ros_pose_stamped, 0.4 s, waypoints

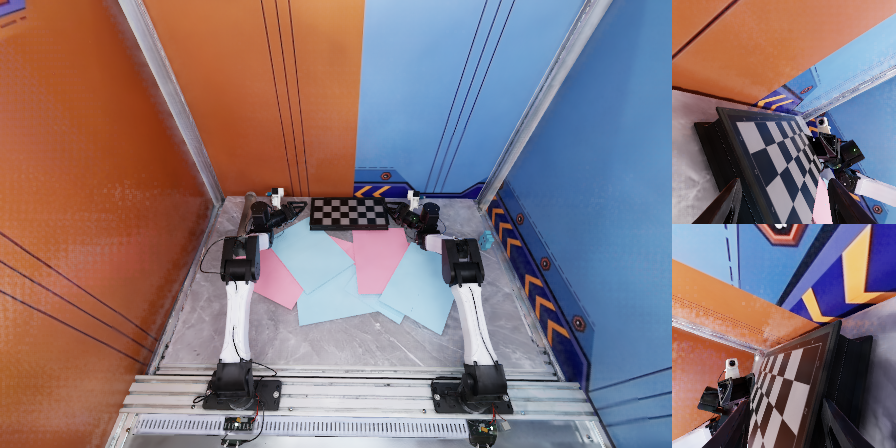R 662 -148 57, 63 78 -3, 31 -29 -90, 50. L 643 197 75, 58 -82 0, -44 -31 84, 60. Camera -140 54 873, 65 1 -76, 1 -100 0
right_pose: {position: {x: 0.6618, y: -0.1479, z: 0.0570}, orientation: {x: -0.713, y: 0.086, z: -0.369, w: 0.590}}
right_gripper: {position: 0.0498}
left_pose: {position: {x: 0.6433, y: 0.1970, z: 0.0746}, orientation: {x: 0.706, y: 0.017, z: 0.394, w: 0.588}}
left_gripper: {position: 0.0604}

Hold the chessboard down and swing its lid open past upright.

right_pose: {position: {x: 0.6629, y: -0.1485, z: 0.1002}, orientation: {x: -0.692, y: 0.054, z: -0.412, w: 0.591}}
right_gripper: {position: 0.0502}
